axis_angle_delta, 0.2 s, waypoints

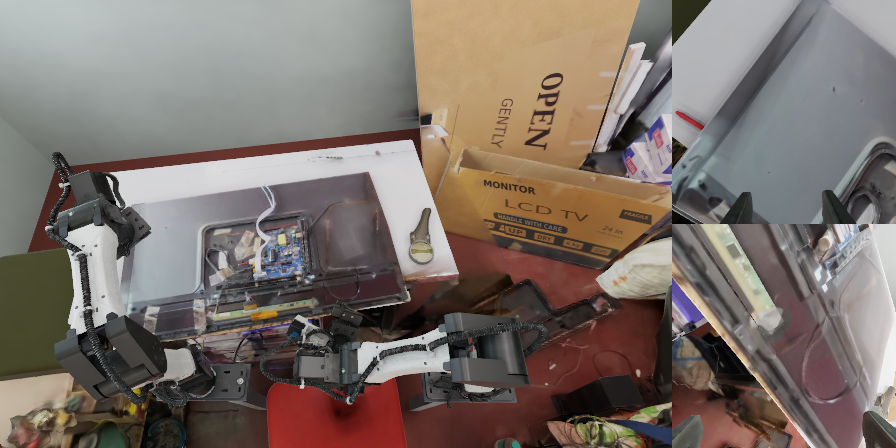R 129 5 73, 75 16 -64, 64 -39 66, 93. L 282 464 207, 31 28 -91, 73 -68 4, 41. Camera -107 -21 985, 48 2 -88, 1 -100 -2

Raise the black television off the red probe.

right position: -0.1 2.1 -2.1; rotation: -0.17 -0.80 0.57 10.5; gripper: 9.4
left position: -0.8 1.5 -1.9; rotation: -0.85 0.17 0.49 10.8; gripper: 4.0
